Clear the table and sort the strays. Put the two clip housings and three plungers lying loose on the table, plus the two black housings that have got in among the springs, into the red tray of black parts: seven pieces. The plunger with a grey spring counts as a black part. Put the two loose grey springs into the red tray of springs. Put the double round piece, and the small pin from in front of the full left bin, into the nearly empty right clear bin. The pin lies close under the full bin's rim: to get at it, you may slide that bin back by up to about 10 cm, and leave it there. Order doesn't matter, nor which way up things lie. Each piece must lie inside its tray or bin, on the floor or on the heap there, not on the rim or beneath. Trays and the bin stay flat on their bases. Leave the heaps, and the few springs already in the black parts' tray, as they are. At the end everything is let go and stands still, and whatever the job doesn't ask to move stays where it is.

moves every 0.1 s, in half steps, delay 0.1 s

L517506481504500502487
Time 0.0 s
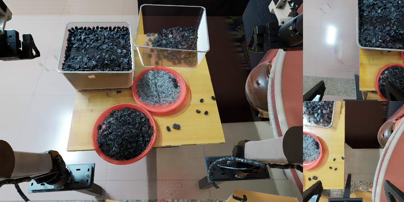C560 R582604354498589546600499507093 L409604344498588547600498508093

L532512462508500502487
L563534447520500501492
L581544444532498502500
L595586481542496500500
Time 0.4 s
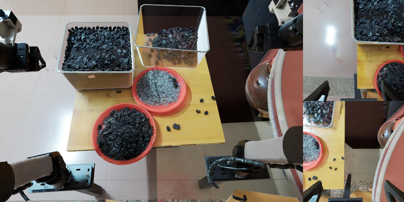C560 R582604354498589546600499507093 L417611337499587549600498505080

L593612527548492500500
L590620572556488497500
L589602598568484497500
L582564620596480493500
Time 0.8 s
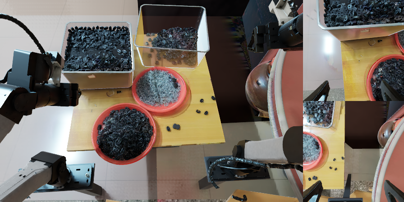C560 R582604354498589546600499507093 L435637333502580559600501495080

L581534632620482490500
L567498637629482485500
L565476639635486483500
L558466617625492484500
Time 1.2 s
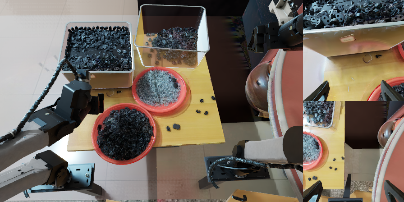C560 R582604354498589546600499507093 L446655345500559581600506497080

L553464595615496486500
L539450568601498487500
L526438547587498486500
L515430529575496486500
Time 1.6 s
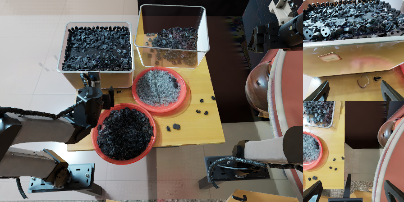C560 R582604354498589546600499507093 L452660356499538593600507498080

L509422518561496485500
L505416512549496485500
L503416512539496484500
L500444506526498491500
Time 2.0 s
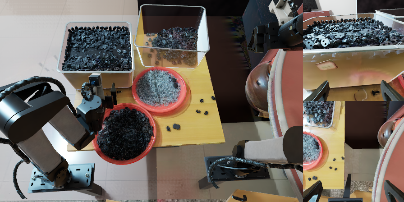C560 R582604354498589546600499507093 L453656359500517599600503500080

L498470502514498495500
L498484500506498500500
L498492500
hold
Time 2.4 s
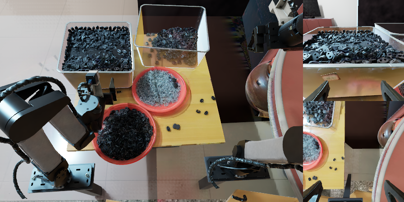C560 R582604354498589546600499507093 L453651360499509600600500501080

hold
hold
L500498508
L499498514
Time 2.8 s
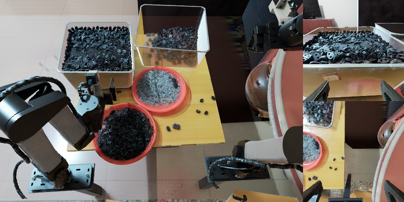C560 R582604354498589546600499507093 L453651359499509600600501501080

L499496522
L499492528502502500500
L502486532
L504480530
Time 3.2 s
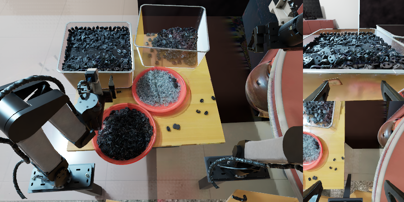C560 R582604354498589546600499507093 L452650361498508600600501502080

L502474536
L502466542
L501466554
L499466564508500496500
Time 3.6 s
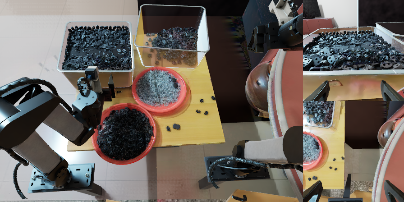C560 R582604354498589546600499507093 L452650363499512599600503501080

L500466570510500495500
L500468570512500495500
L498468570512502493500
L498468570514502493500
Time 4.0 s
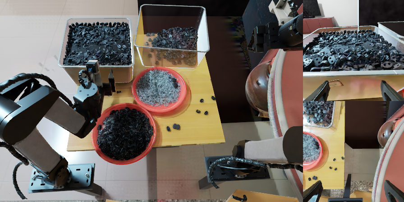C560 R582604354498589546600499507093 L451650369498512599600503501080

L498468570514502493500
L498468570514502493500
L498468570512502493500
L496468570512502495500
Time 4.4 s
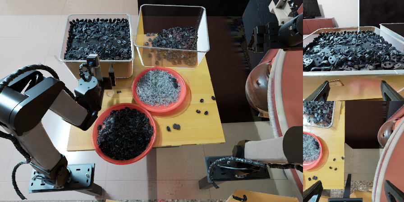C560 R582604354498589546600499507093 L451650376498511599600503502079

L496468570512502495500
L496470570512502495500
L498482546512502495500
L501490524512502495500
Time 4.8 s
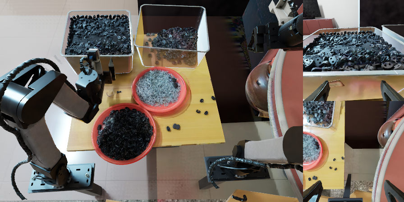C560 R582604354498589546600499507093 L450649382498511599600503502079

L502498508510502495500
L502498506508502496500
L502502500506502496500
L504504494504502496500
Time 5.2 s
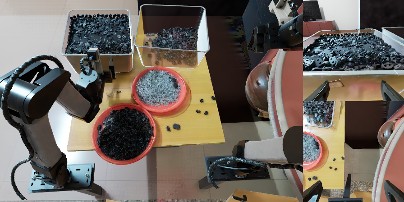C560 R582604354498589546600499507093 L450650383498508600600502502079

L503506490
L501510486
L505514484
L505516484
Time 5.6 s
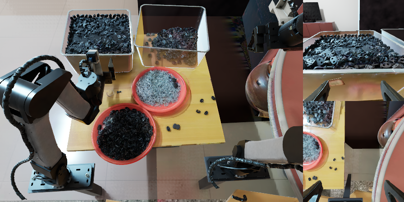C560 R582604354498589546600499507093 L450649381498506600600501501079

L501514490
L500512496
L498510500
L500512500
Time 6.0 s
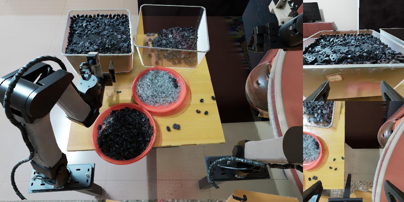C560 R582604354498589546600499507093 L451650380499505600600501501079

L500512500
L500514500
L500510500
L500506500
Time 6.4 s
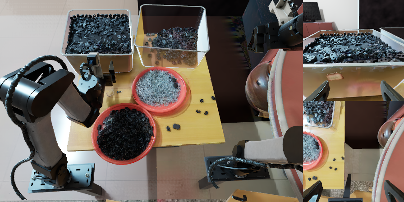C560 R582604354498589546600499507093 L450651380499506600600501501079

hold
hold
L495482484490502497460
L490462466480502493460
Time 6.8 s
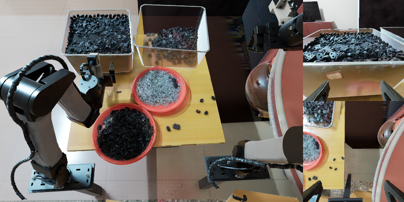C560 R582604354498589546600499507093 L450651379499507600600501501070

L483496437440502497460
L478550417402502503479
L475620395360506511489
L470664375329510517500
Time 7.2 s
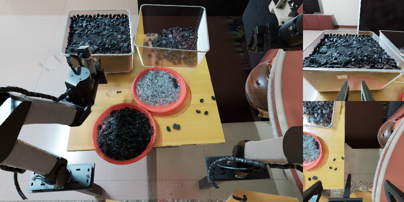C560 R582604354498589546600499507093 L448642373500519598600496501021

L462658350310510514500
L453632324302508510500
L450618302304508506500
L449616284306506504500
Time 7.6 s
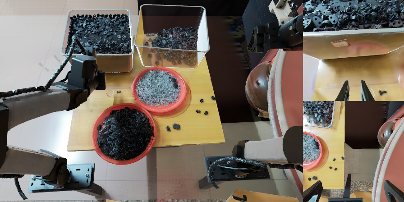C560 R582604354498589546600499507093 L447657368500567575600502498020

L453608290328506503500
L462588304356504499500
L476546347402504499500
L493510396446506497500
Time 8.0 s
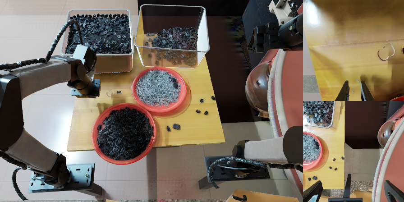C560 R582604354498589546600499507093 L440672349498599517600502498020

L499490442472506497500
L500486466484504497500
L499486474488504499500
L499486480490504499500
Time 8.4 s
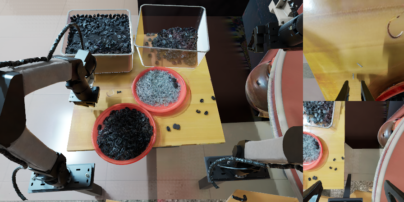C560 R582604354498589546600499507093 L440674342499600503600501496020

L497486484492502498500
L497488488
L497492490
L498494494
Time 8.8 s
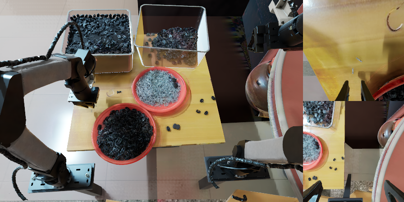C560 R582604354498589546600499507093 L440672340500600499600500495020

L500496500
hold
hold
hold
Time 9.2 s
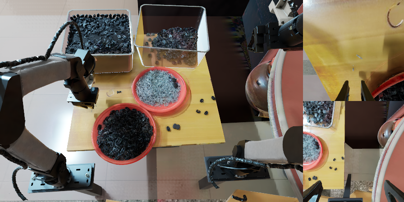C560 R582604354498589546600499507093 L440672339500600499600500495020

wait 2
L498512502
L496524500502498500500
L494536498502496500500
L494546492
L495546490
L498542494
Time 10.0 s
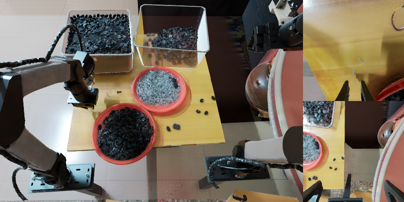C560 R582604354498589546600499507093 L439674339501600501600500496020

L498538494
L498536492
L495532490494498502500
L495532488494498502500
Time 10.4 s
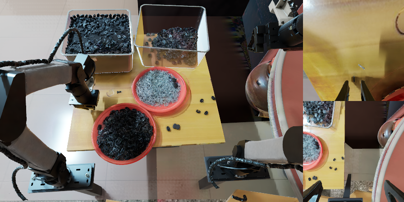C560 R582604354498589546600499507093 L440677340501600502600499496020

L495528486494498502500
L495524486494498502500
L495522486494498502495
L495522486494498502495
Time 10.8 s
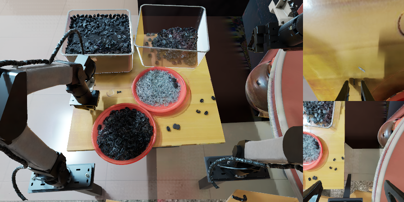C560 R582604354498589546600499507093 L440678340501600502600499496019

L495522486494498502495
L495518486494498502495
L498510492496498502495
L498510492496498502495
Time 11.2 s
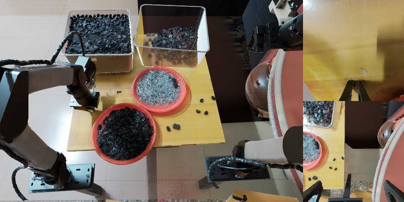C560 R582604354498589546600499507093 L439680339500600501600500496012

L498510492496498500495
L500508492496500500495
L500508492496500500495
L498506492
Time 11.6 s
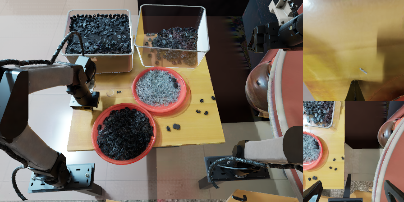C560 R582604354498589546600499507093 L439680340500600501600500497001

L498506492
L498506492
L498506492
L498496492496500502509
L498486492
L498462492
L500440492
L500420498
L502408508
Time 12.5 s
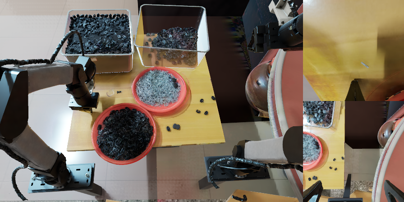C560 R582604354498589546600499507093 L439678337499600497600501497001

L502416506506500498500
L502432500
L502452498
L500462500
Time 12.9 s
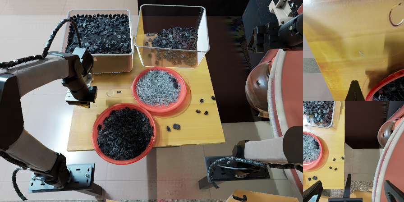C560 R582604354498589546600499507093 L439670338499600497600500497001

L502466506
L503468510508500500500
L503468512508500498500
L503468512510500497500
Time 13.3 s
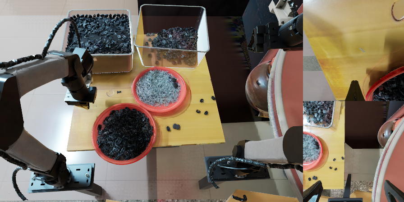C560 R582604354498589546600499507093 L439669337499600495600501497001

L503472512508500498500
L502482506
L500494502
hold
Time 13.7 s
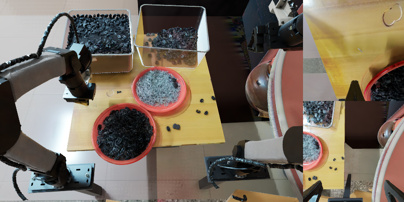C560 R582604354498589546600499507093 L439665339500600500600500497001

hold
hold
hold
L522498497
L544492492
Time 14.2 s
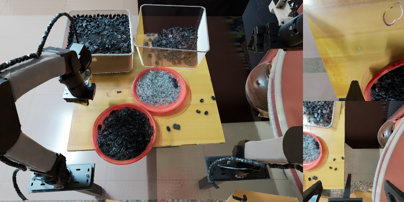C560 R582604354498589546600499507093 L439665338500600499600500497001

L588488494
L624486498
L647490511
L651502518496492502500
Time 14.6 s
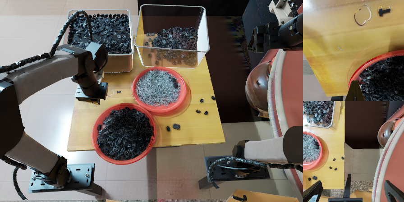C560 R582604354498589546600499507093 L454662339501600501600500493001

L650512526496488502500
L646516533496488502500
L640528539496488504500
L636538545496490504500
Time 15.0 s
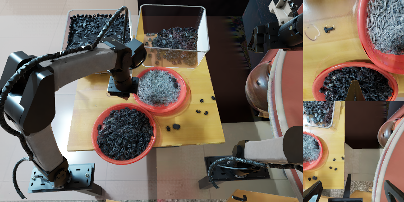C560 R582604354498589546600499507093 L480662345501600502600499493001

L610550542494490504500
L588558538492492504500
L551550523492494506500
L531542514494496506500
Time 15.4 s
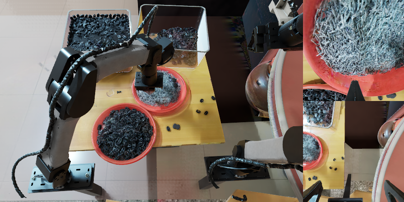C560 R582604354498589546600499507093 L500668354502600502600498496001

L512528499494498506500
L504520494494500506500
L501518490496500506519
L499520490496500504519
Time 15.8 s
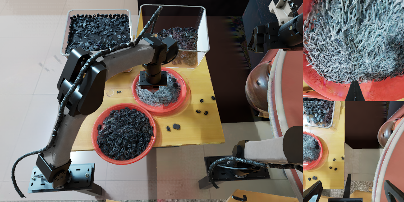C560 R582604354498589546600499507093 L502670356502600501600498498005

L499522490496500504511
L501522490496502504500
L499522490496502504500
L500518492
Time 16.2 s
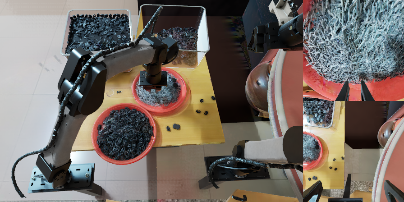C560 R582604354498589546600499507093 L503670356501600500600499498020

L498512494
L498506498
hold
hold
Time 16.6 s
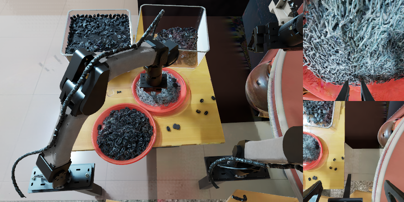C560 R582604354498589546600499507093 L502672355500600499600500497020

hold
hold
L494468492504498498500
L487434481506496494500
L450406466510476492500
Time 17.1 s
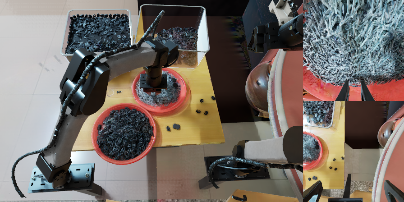C560 R582604354498589546600499507093 L502673354499600498600501498020

L418376460515456485500
L382398462513442487500
L363438477510434492500
L349488490504432498500
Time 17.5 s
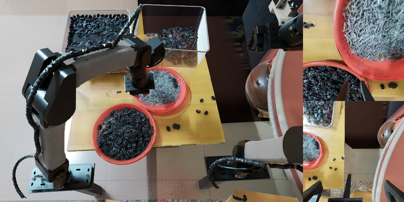C560 R582604354498589546600499507093 L487660345502600501599498516020

L347518492500434500500
L352530499500434500500
L356532509502432500500
L381528522508442498500
